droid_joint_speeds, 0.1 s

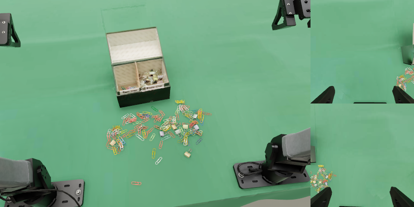R joints -13 77 98 -85 -6 -12, 273 -352 297, 45 3 -89, 1 -100 -2, 92. L joints 12 76 98 -85 6 11, 269 353 299, 45 0 -90, -1 -100 0, 92. Camera -151 33 622, 56 -6 -82, -10 -99 0

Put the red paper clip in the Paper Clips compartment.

[0.00, 0.00, 0.00, 0.00, 0.00, 0.00, 0.00, -0.44, -0.31, -0.39, -0.01, -0.24, 0.11, 0.07]
